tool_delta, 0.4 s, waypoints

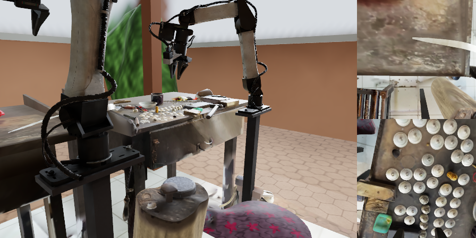R -13 65 1061, -17 98 -9, -90 -11 43, 27. L -409 -76 627, -33 90 29, 68 1 74, 94. Camera 407, 0 23 97, 100 0 0

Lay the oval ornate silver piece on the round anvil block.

R587513570517498439499
